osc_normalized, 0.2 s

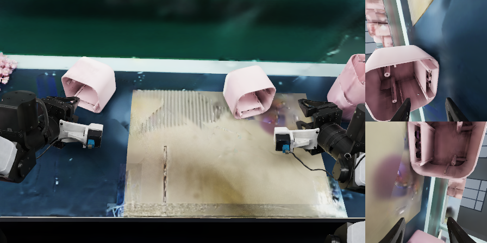R 341 -310 60, 86 27 -44, 42 13 90, 58. L 359 221 35, 81 -34 -49, -45 19 -87, 47. Camera -111 8 733, 53 -5 -84, -1 -100 5

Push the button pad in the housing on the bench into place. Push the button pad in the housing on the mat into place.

[0.000, 0.000, 0.000, 0.000, 0.000, 0.000, -0.24, 0.037, -0.014, -0.021, -0.004, 0.012, -0.003, 0.17]
